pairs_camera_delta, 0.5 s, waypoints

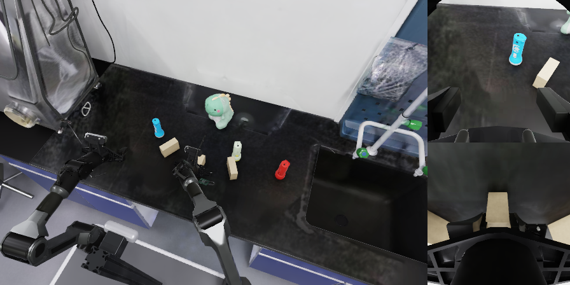R -80 119 1231, 17 6 98, -94 -29 18, 29. L -405 21 1080, 20 -32 93, 97 20 -14, 85. Camera 1154, 0 -54 -84

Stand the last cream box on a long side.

R: position x=+0 y=+0 z=+3 rotation rx=+0.4 ry=+0.0 rz=+0.0 grip=-11 | L: position x=+0 y=+0 z=+0 grip=+1
